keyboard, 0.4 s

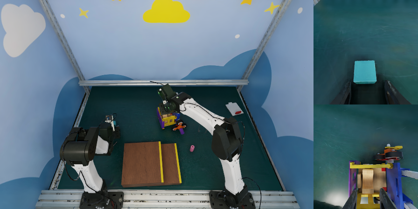R 45 744 565, -15 85 50, 96 1 27, 36. L -281 877 525, -8 54 84, 100 1 9, 50. Camera 892, -1 78 63, 100 1 0

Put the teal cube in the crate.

R> x1 L> a1 f2 w4
